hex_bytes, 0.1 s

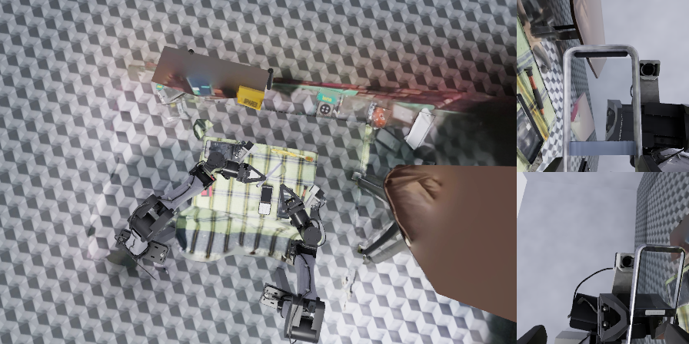R 85 1116 6, -48 -1 88, 7 100 5, 85. L 12 1170 45, 96 9 -25, 7 -99 -11, 52. Camera 1331, 0 100 5, 100 0 0

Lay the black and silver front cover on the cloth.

8008008008008008001247FC7F78057E28317A279B
